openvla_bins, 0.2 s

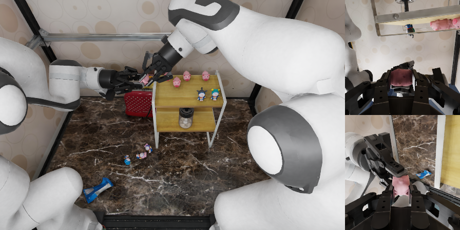R -98 -132 704, -71 61 34, 70 56 45, 22. L -119 -129 719, 98 8 -18, 17 -81 56, 35. Camera 892, 0 -64 -77

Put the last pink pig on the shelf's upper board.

128 128 128 128 128 128 1 128 128 128 128 128 128 178
